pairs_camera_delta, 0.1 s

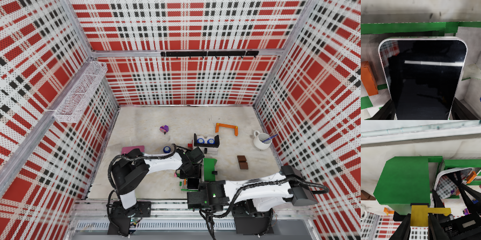R 135 326 720, 5 16 99, -100 -5 6, 20. L 73 320 833, 30 63 72, 95 -12 -29, 71. Camera 885, 0 -63 -77

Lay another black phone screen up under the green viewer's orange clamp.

R: rotation rx=+0.1 ry=+0.0 rz=+0.0 grip=-13 | L: position x=-9 y=+0 z=+1 rotation rx=+0.5 ry=-0.5 rz=+0.2 grip=-12
